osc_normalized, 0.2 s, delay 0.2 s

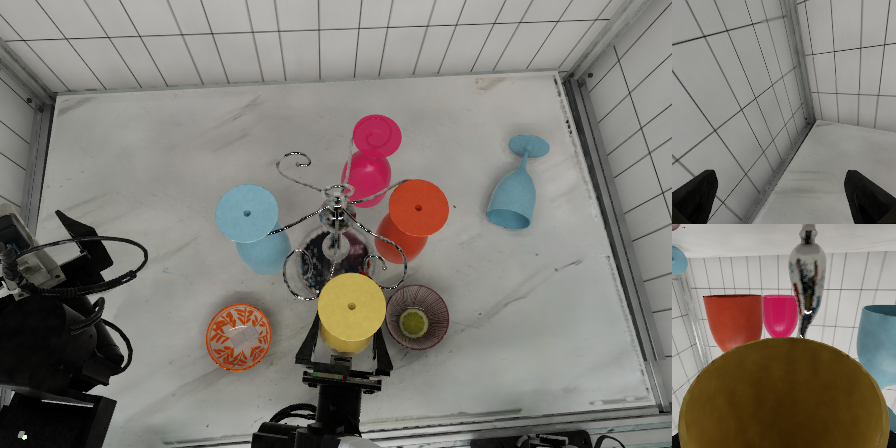R 224 -8 180, 98 -19 -9, 19 98 -1, 80. L 329 365 325, 80 59 -13, 54 -80 -27, 92. Camera 162 26 802, 32 -5 -95, -8 -100 2

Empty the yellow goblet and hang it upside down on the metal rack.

[-0.008, 0.002, 0.004, 0.000, 0.000, 0.000, -0.60, 0.000, 0.000, 0.000, 0.000, 0.000, 0.000, -1.00]
